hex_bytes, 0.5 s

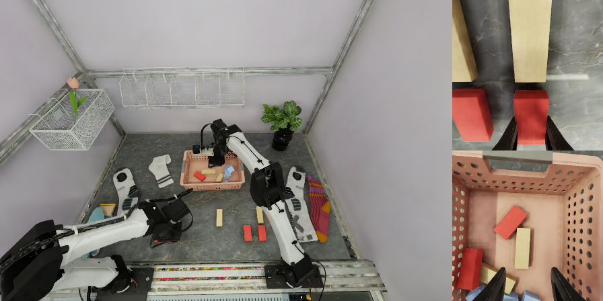R -79 695 500, -47 88 4, -6 -8 100, 50. L -218 771 187, 0 100 4, 100 0 -1, 29. Camera 790, 0 77 64, 100 0 0

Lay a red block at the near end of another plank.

8068027FE8007F37F878A8008008008008008007D8
